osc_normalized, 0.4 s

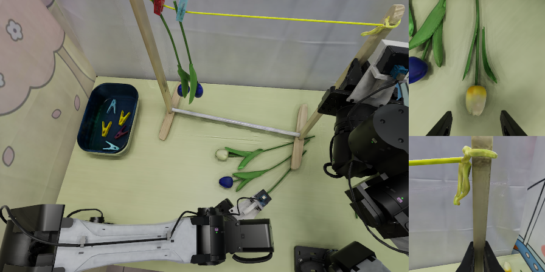R 344 -219 366, 99 -17 -3, -17 -98 4, 12. L 82 -42 63, 24 -23 -94, -73 -68 -1, 57. Camera 54 5 718, 36 8 -93, 11 -99 -4

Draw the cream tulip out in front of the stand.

[-0.014, -0.008, 0.101, 0.004, 0.001, -0.010, 1.00, 0.000, 0.000, 0.000, 0.000, 0.000, 0.000, -0.18]
